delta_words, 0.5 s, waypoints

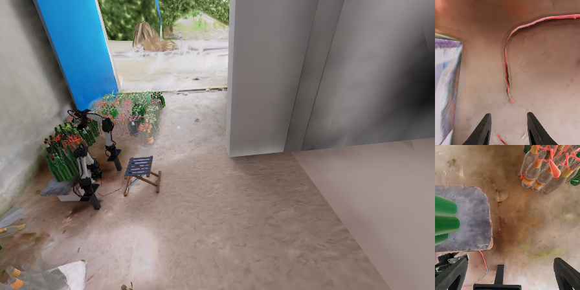R -1456 1166 1928, -48 88 0, -1 -1 100, 94. L -1284 1614 1631, -7 99 14, 94 2 33, 41. Camera 1693, 0 58 82, 100 0 0

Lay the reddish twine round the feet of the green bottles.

L left 2 down 3 away 1 ccw 1 tipright 1 close 1
